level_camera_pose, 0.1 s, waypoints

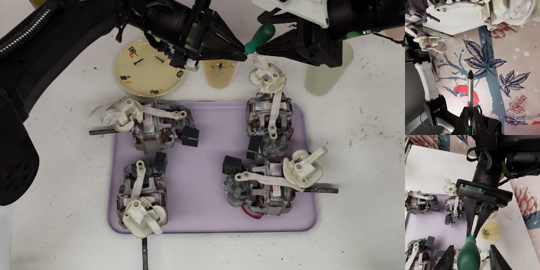R 86 418 352, -76 61 22, 8 -25 97, 38. L 56 482 372, 91 30 -28, 34 -18 92, 4. Camera 728, 0 90 44, 100 0 0
R522605338424561522508475597038 L514621343591530472534482592004

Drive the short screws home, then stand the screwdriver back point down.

R521603338423560523508473596038 L514621343591530472534483593000
